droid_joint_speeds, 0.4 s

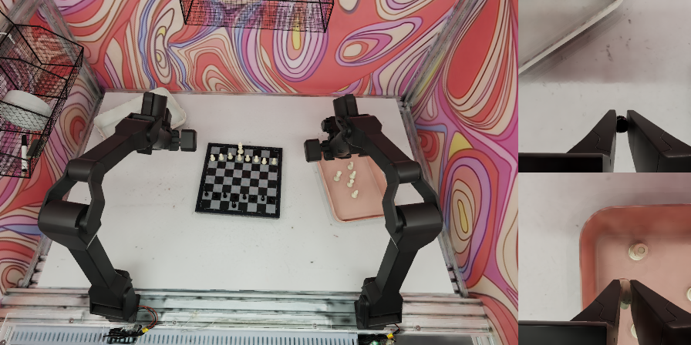R joints 9 111 84 -43 0 0, 438 -236 77, 35 5 -94, 15 -99 0, 5. L joints -8 106 76 -29 -4 -6, 456 253 90, 52 0 -85, -1 -100 -1, 5. Camera -92 -19 848, 51 0 -86, 3 -100 2

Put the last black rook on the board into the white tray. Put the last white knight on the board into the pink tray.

[-0.09, 0.03, -0.22, 0.25, 0.00, 0.01, 1.00, 0.30, 0.89, 1.23, -0.36, -0.08, -0.15, 1.00]
